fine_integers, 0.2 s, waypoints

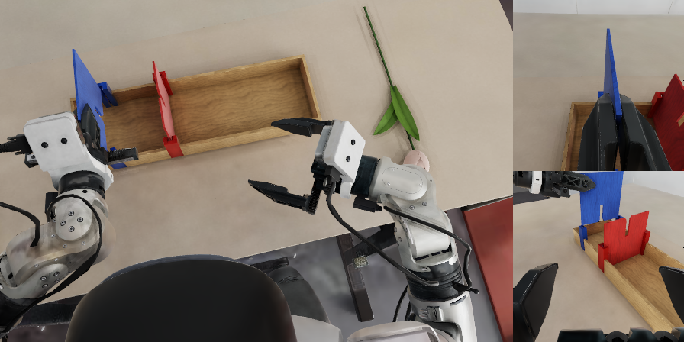R 250 -73 139, 42 88 -20, 90 -43 -1, 80. L 335 153 150, 96 7 -29, 7 -100 0, 3. Camera 70 -32 682, 28 -4 -96, -14 -99 0
25023,-7304,13921,-17122,-10614,-13868,7970,33518,15331,15036,-24818,-852,-18488,286

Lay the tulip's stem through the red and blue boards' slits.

25031,-7297,13935,-17141,-10593,-13871,8029,33672,15249,14322,-24884,-741,-18455,0
